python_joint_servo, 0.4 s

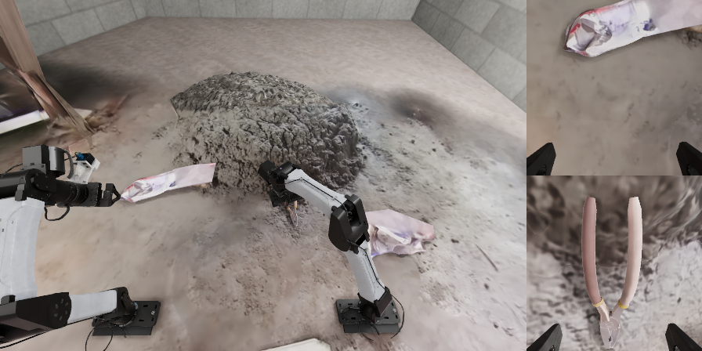R joints 39 132 119 -76 23 30, 392 -160 98, 27 -28 -92, 12 -94 32, 84. L joints 14 76 94 -81 6 11, 275 450 297, 46 1 -89, 2 -100 0, 95. Camera -94 -36 872, 62 -2 -79, -1 -100 1
right.servo_j([0.689, 2.297, 2.080, -1.321, 0.397, 0.519])
right.gripper.move(0.084)
left.servo_j([0.247, 1.321, 1.639, -1.420, 0.106, 0.198])
left.gripper.move(0.095)

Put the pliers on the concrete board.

right.servo_j([0.681, 2.351, 2.018, -1.195, 0.437, 0.517])
